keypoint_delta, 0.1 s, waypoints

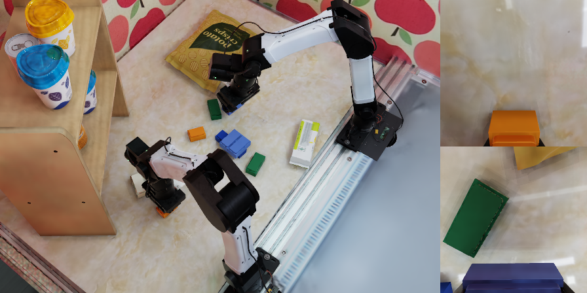R 46 1113 850, -17 97 16, 73 2 69, 63. L -137 1147 533, 0 100 -2, 69 -1 -73, 31. Camera 1170, 0 85 53, 100 -1 0

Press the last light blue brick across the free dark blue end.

R486486465512501510492498495 L499499500496501510511501492
